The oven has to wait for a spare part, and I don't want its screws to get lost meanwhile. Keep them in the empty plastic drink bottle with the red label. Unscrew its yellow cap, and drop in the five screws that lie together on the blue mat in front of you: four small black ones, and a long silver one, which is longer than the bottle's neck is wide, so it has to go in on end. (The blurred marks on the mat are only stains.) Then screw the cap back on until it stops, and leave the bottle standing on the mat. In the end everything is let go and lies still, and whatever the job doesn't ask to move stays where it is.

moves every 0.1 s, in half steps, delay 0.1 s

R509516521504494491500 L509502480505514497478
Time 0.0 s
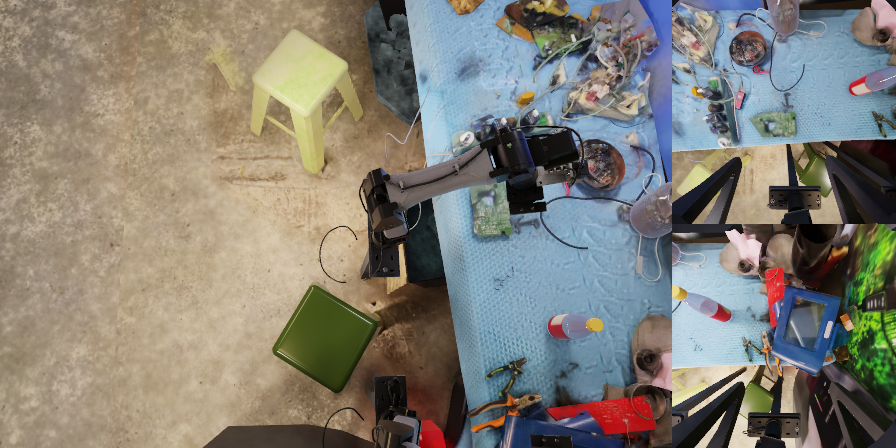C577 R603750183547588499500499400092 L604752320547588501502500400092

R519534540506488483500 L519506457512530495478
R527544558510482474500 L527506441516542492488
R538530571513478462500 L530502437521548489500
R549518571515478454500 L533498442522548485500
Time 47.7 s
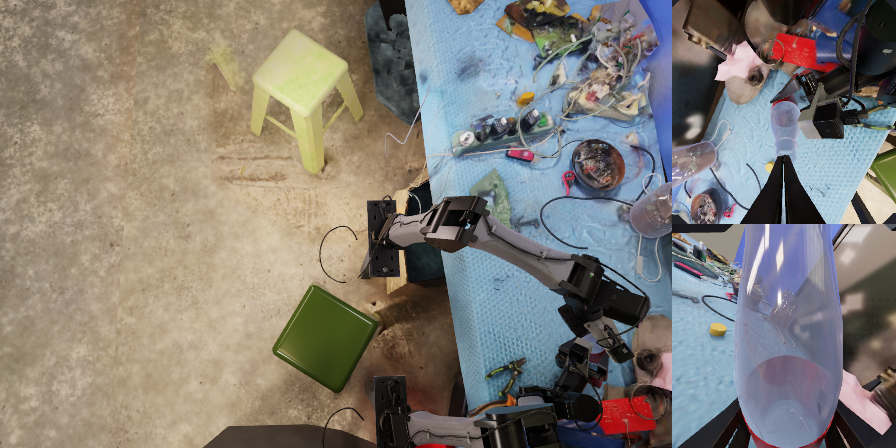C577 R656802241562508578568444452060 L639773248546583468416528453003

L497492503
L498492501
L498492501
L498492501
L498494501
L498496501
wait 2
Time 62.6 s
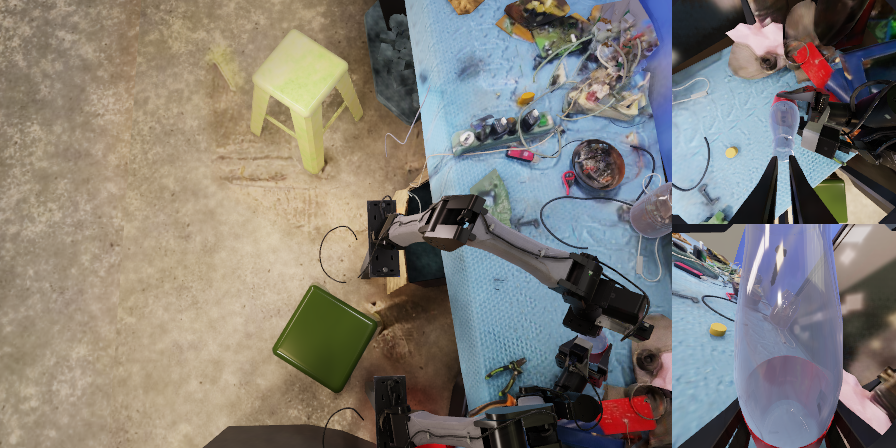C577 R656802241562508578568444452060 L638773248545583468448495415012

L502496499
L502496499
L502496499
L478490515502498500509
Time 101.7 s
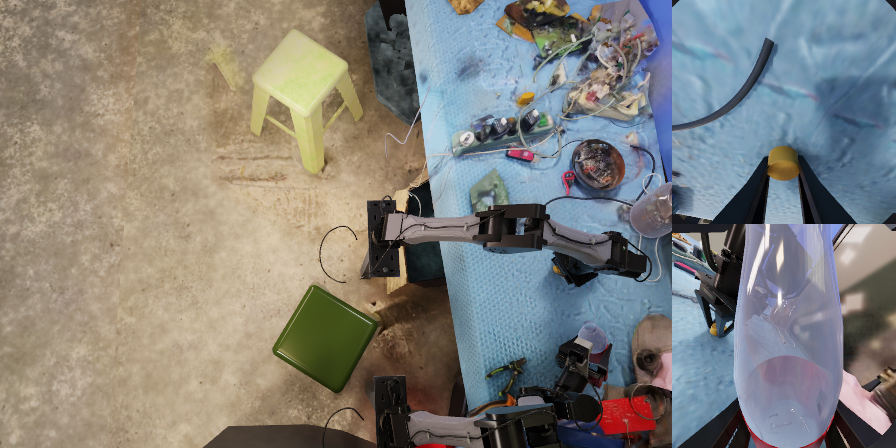C577 R656802241562508578568444452060 L648824286499600501548501412030

L489378487484482488500
L486354480476472480500
L478336470470466472500
L473334467466462471500
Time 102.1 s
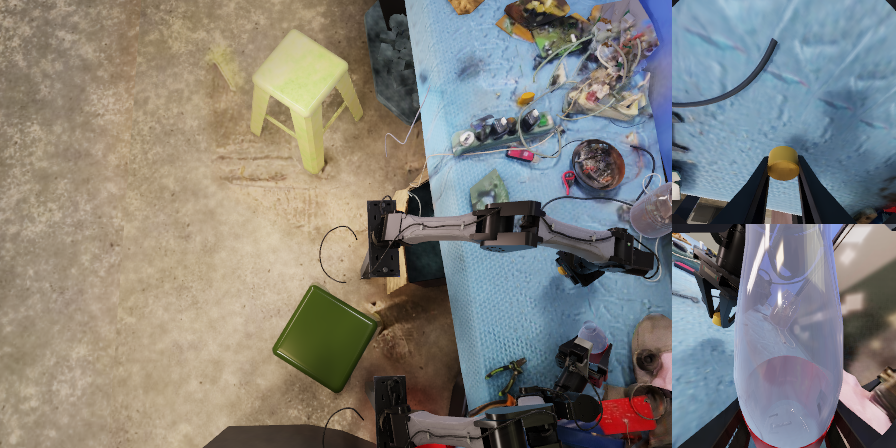C577 R656802241562508578568444452060 L647813284503600495555494416030

L467352457465462473500
L469368449465462473500
L468380439465462473500
L470378427464462469500
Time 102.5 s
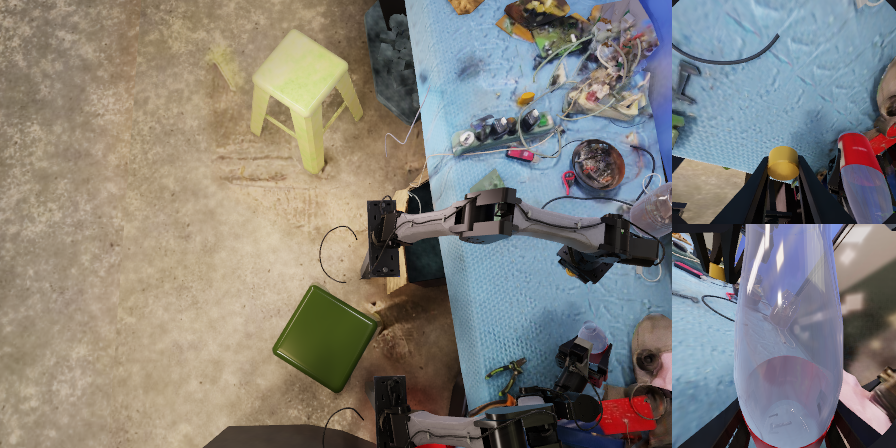C577 R656802241562508578568444452060 L641791279516597482570476432030

L473376417463462466500
L473378415461462464500
L479386408461460464500
L484394404461460464500
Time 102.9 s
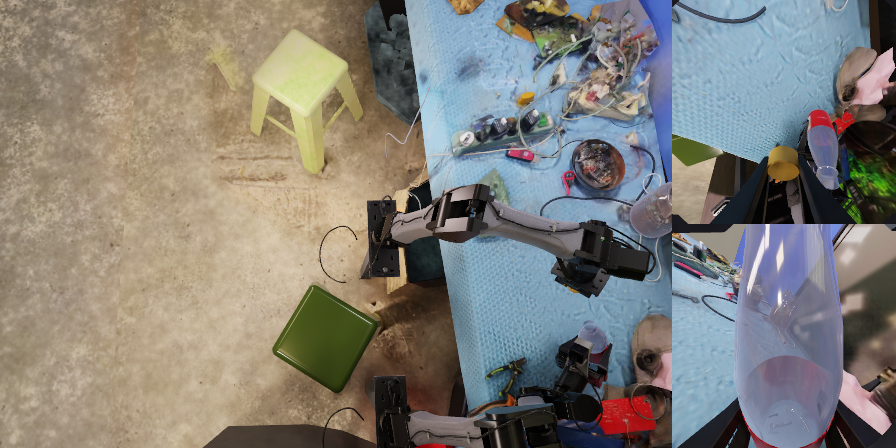C577 R656802241562508578568444452060 L634777266531591472576459449030

L503424418468468470500
L520450443477474476500
L531468466486480480500
L532476479492484482500
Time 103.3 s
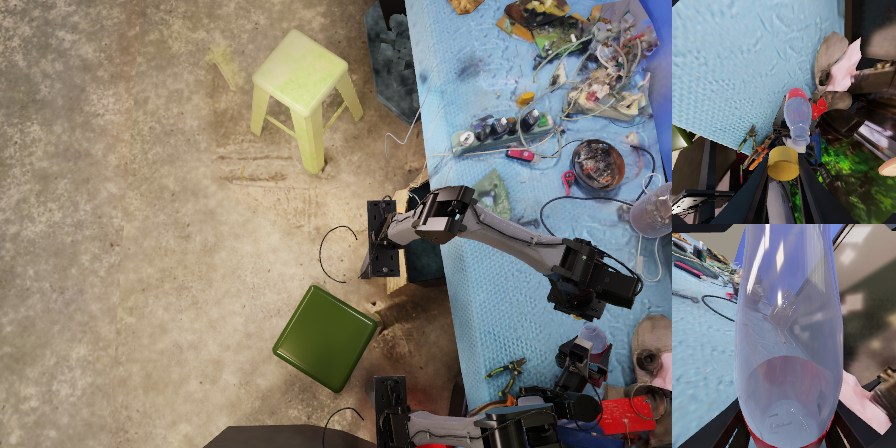C577 R656802241562508578568444452060 L633771255540585466578449463030

L530480478494490482500
L528484476494494482500
L528486476496494485500
L528486476496494485500
